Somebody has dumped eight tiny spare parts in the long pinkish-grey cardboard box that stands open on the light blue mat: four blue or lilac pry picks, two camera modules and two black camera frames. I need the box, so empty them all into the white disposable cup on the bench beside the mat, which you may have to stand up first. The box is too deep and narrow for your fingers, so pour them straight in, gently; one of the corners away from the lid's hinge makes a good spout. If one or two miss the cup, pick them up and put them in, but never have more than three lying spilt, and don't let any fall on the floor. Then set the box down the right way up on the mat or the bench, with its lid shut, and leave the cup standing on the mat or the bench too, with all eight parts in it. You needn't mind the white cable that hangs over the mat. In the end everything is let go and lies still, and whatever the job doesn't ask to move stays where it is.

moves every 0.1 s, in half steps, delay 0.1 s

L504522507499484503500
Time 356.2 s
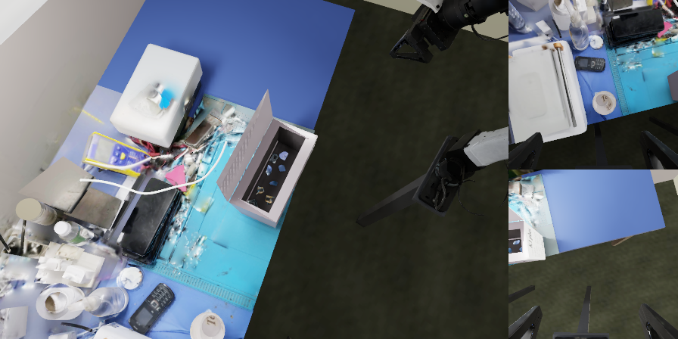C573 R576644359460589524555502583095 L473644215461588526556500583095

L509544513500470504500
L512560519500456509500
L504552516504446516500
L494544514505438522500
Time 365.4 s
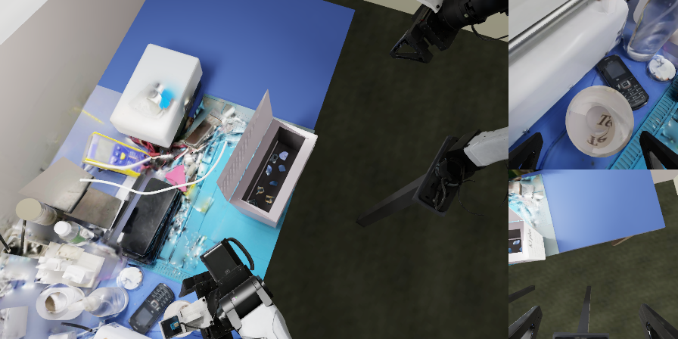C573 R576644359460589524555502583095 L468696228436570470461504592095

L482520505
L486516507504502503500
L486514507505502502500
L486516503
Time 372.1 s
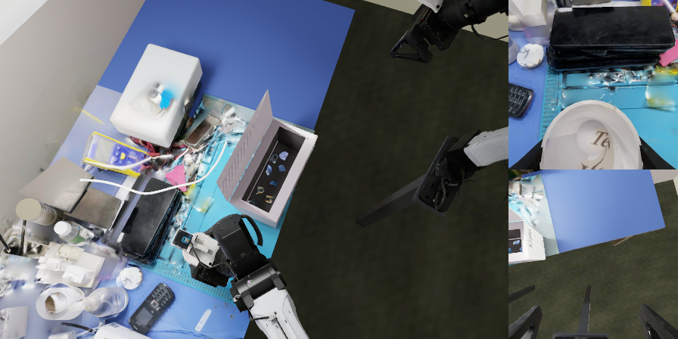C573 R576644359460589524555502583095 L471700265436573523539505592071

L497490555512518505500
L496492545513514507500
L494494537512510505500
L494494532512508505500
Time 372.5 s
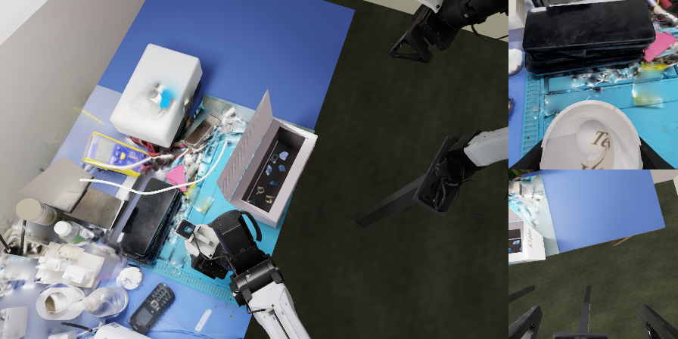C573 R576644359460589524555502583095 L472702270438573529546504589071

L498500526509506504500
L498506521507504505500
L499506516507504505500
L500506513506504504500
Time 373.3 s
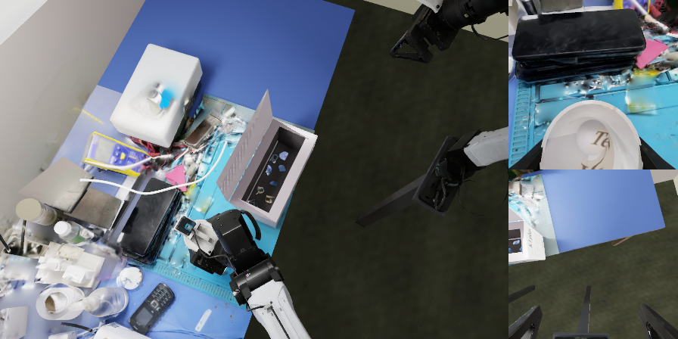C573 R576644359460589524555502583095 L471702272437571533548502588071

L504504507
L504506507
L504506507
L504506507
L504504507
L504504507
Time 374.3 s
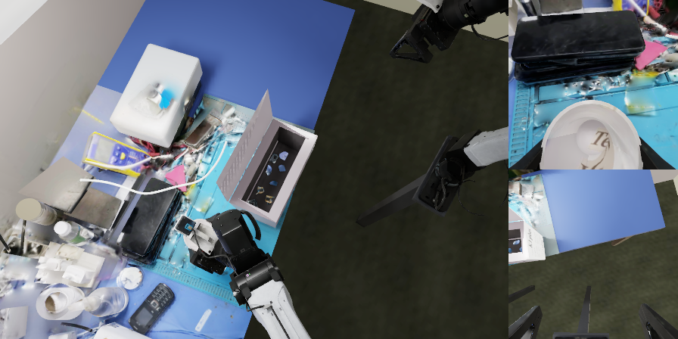C573 R576644359460589524555502583095 L471702273437570533548501588071

L505506504
L505506504
L505506504
L505506504
L505504504
L505506504
L504506503
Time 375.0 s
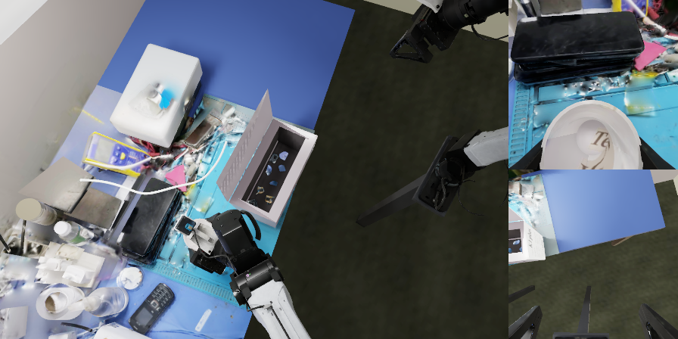C573 R576644359460589524555502583095 L471702273437570534548501588071

L504504503
L505506502
L505506502
R486514485492512497461 L504504503499502498524
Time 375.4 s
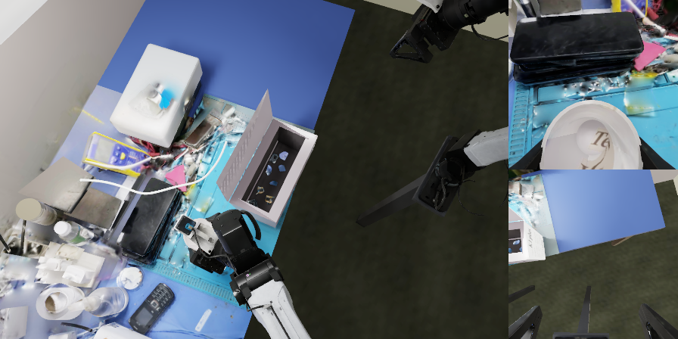C573 R576644359460589524555502583095 L471702273437570534548501588071

R469530471484526495461 L505506502499502498524
R458542458477538494479 L515484494499502498515
R457548459474546493500 L526458489
R459546465476554492500 L532436484
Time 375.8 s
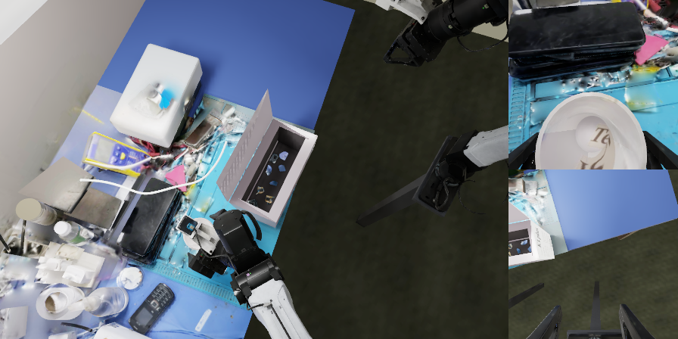C573 R571649353464591519561507579056 L472704273438572533549502587094

R460544466476556492500 L535414480506498504500
R460544466476558492500 L530406467505502506500
R462546466476558492500 L527410452502504508500
R465542466478554491500 L514420432497512513500
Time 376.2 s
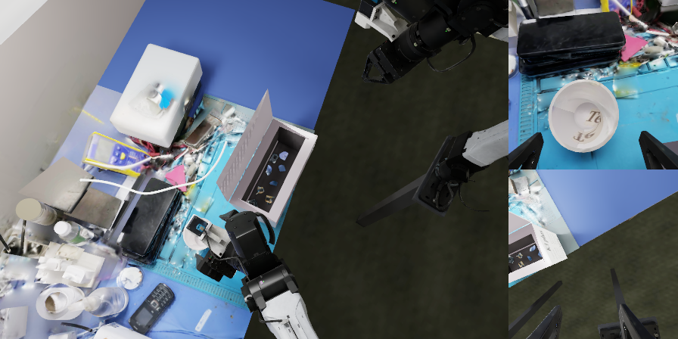C573 R563656346473595514577513562056 L478695271439571536552501585094

R468538469480550492500 L503426422497520515500
R472530476483544493500 L496436426497524515500
R474528475484540495500 L483442428497526515500
R471526474484538495500 L480446431495532516500
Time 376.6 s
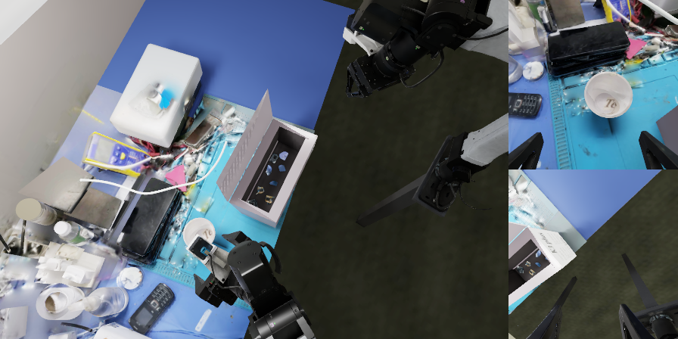C573 R558662340480598508589515543056 L479686259438568540558505581094

R469524471485536497500 L479452432495534516500
R467526467482534496500 L475454434497538517500
R467524465482534496500 L473456438497540517500
R467524465482534496500 L473458439497540517500
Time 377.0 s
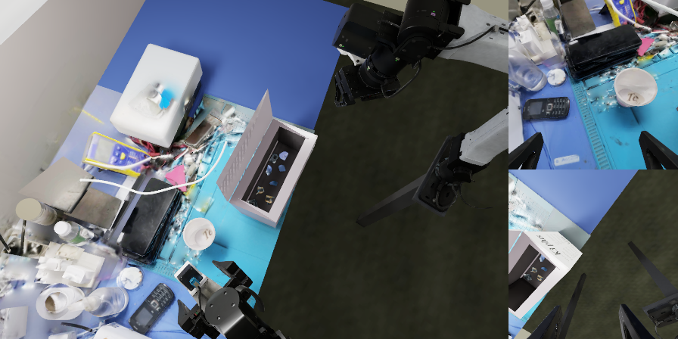C573 R554667336484599503595514527056 L474681246439565545566511574094

R465522466483534497500 L473460444498542519500
R462520466481534498500 L474460446498544519500
R462518466481534498500 L475462447500546518500
R458524461479538498500 L491464473501538515500
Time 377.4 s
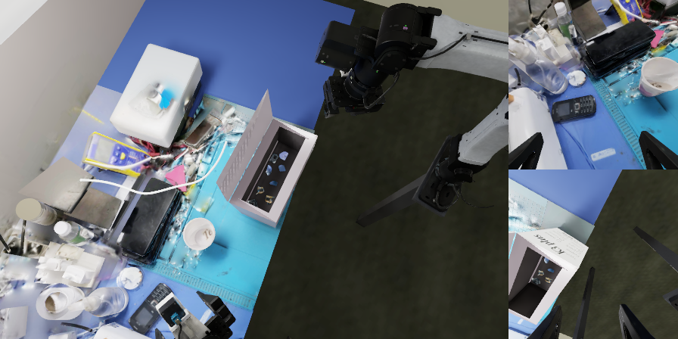C573 R549672331487599497599513510056 L466678232442564550574517565094

R454530454475542495500 L502462504505530513500
R451534449472544494500 L507460523506524512500
R448536446472546494500 L503458519506516512500
R449532450475546495500 L498460514505510511500
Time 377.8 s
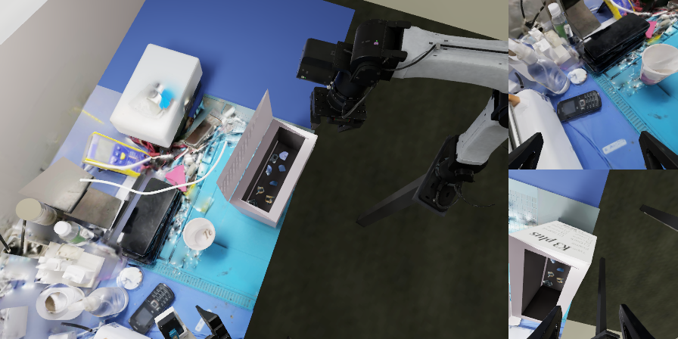C573 R542678324489599488599510490056 L466679229446564556581519556094

R454526454477542494500 L497460511505506511500
R462520461479536495500 L496460509506504508500
R473510473485526497500 L494460510506504508500
R479506477487522497500 L494460510506504508500
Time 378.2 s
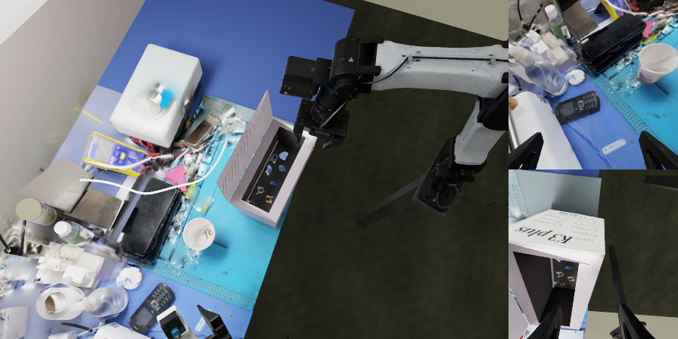C573 R535684318488597480596506471056 L466679229447564556581519555094

R482506478489518497500 L494460510507504510500
R484510477489516497500 L494458510507504510500
R485512479489514497500 L494458510507504510500
R485510480491512496500 L494458510507504510500
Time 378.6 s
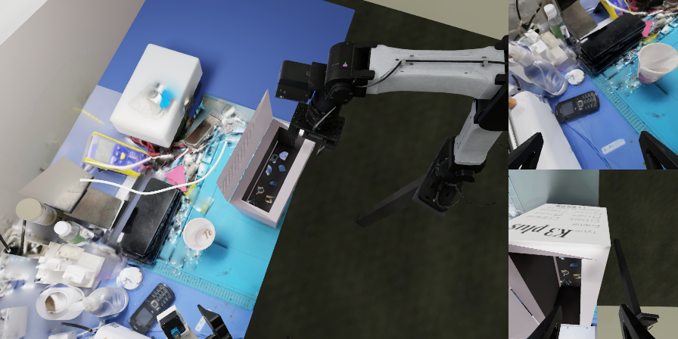C573 R532685316486596477593504462056 L466679229448564556582519555094

R490512480490512494500 L494458510507504510500
R492514480492510493500 L494458510507504510500
R493512481492508493500 L495464507505502511500
R497508486495506494500 L497474504504502507500
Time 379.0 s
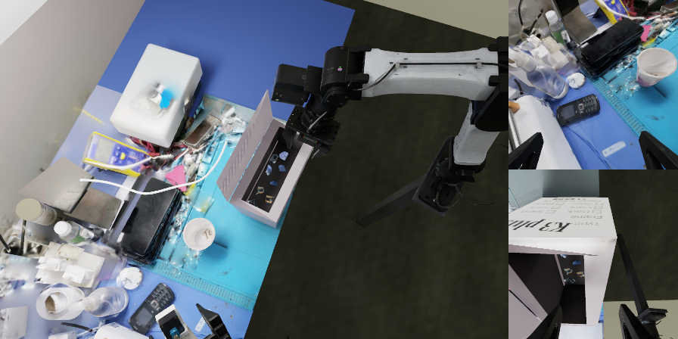C573 R530686314485596475590503457056 L466676230447562558582519554094

R499506489495504494500 L498484501
R503502492497502495500 L498488501
R503502492 L498490501
R503502492 L498490501
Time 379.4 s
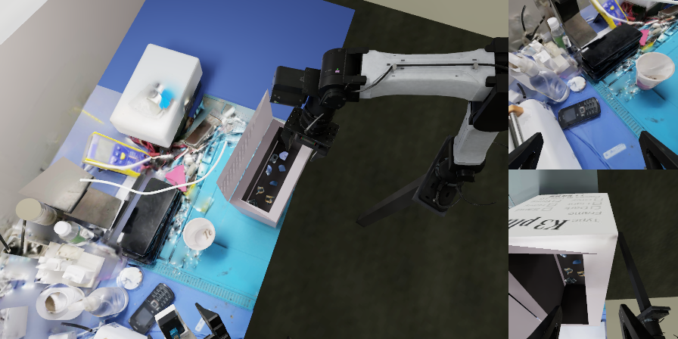C573 R529687314485595474589502455056 L466675231447561559582520554094

R503502492 L498490501
R503502492 L498492501
R504502494 L500494500
R504500494 L500494500
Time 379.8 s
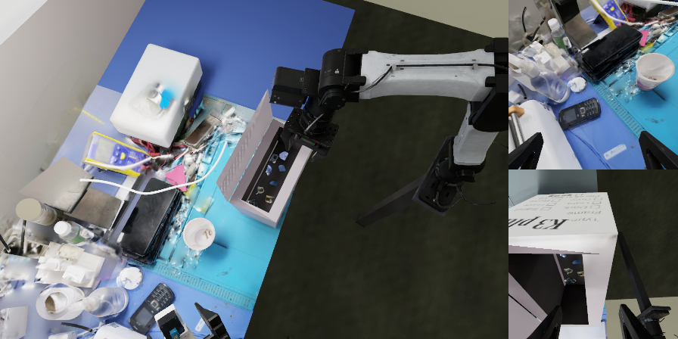C573 R529687313485595474589501455056 L466675231447561559582520554094

R504498495 L499494498
R505498497 L499494498
R505498497 L499494498
R505498497 L500494500
R505498497 L500494500
R505498497 L500494500
R507498496 L500494500
R505500497 L500494500
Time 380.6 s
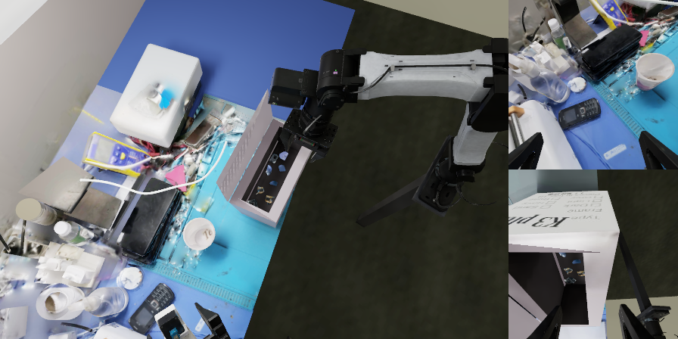C573 R529687313486595474589501455056 L466675231447561559582520553094

R505500497 L499494498
R504500498 L499494498
L500496500
L500496500
L500496500
L499496498
